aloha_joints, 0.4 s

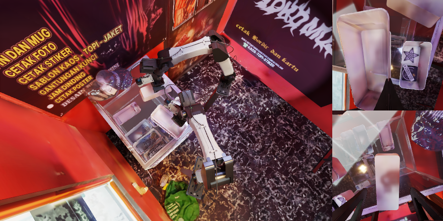R joints 27 119 99 -53 -3 -15, 415 -88 94, 24 19 -95, 68 -74 3, 91. L joints -56 92 72 -57 -14 -35, 220 61 126, 32 -3 -95, -32 -94 -8, 2. Camera 196 300 1022, 9 -27 -96, -94 -33 0
[-0.969, 1.605, 1.249, -1.001, -0.247, -0.602, 0.02, 0.471, 2.078, 1.726, -0.917, -0.060, -0.266, 0.99]

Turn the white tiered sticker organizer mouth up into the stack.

[-0.983, 1.620, 1.251, -1.002, -0.285, -0.628, 0.00, 0.480, 2.112, 1.718, -0.905, -0.049, -0.252, 1.00]
